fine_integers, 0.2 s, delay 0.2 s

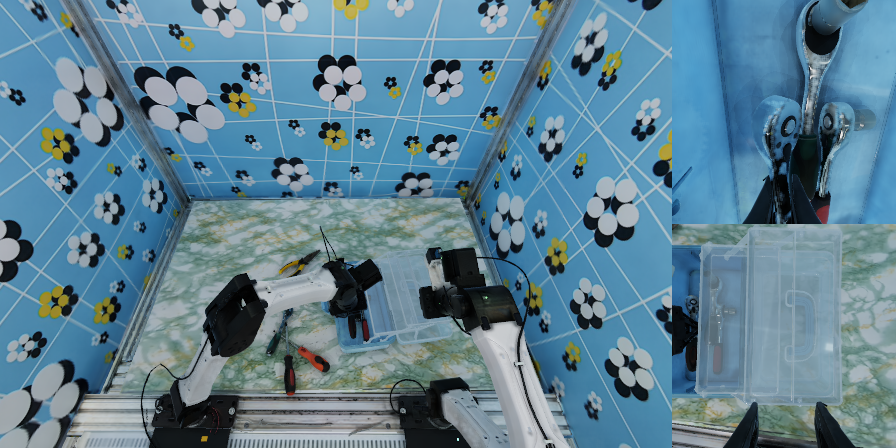R 208 -276 218, 45 7 -89, 14 -99 0, 39. L 260 -85 43, 16 -11 -98, 14 -98 13, 14. Camera -114 -53 901, 63 1 -77, 1 -100 -1
20772,-27645,21845,-30112,-2108,-7318,3936,25998,-8549,4295,30002,2352,2297,1368

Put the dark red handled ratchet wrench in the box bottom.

20768,-27645,21853,-30120,-2128,-7295,3975,25547,-8622,3829,30114,2211,2405,0
